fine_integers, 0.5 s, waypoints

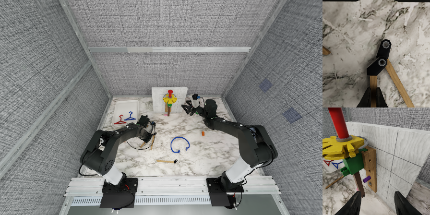R 466 -107 209, 68 71 -17, 72 -69 -1, 50. L 293 164 16, 19 -22 -96, -62 -78 6, 9. Camera -57 67 796, 64 0 -77, 0 -100 0
46577,-10656,20864,-19177,-8089,-16022,5027,29295,16418,1557,28067,-9569,3868,934

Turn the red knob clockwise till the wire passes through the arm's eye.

47113,-8004,30830,-20143,-10449,-13234,5538,30661,8773,11013,28387,-6326,8372,0
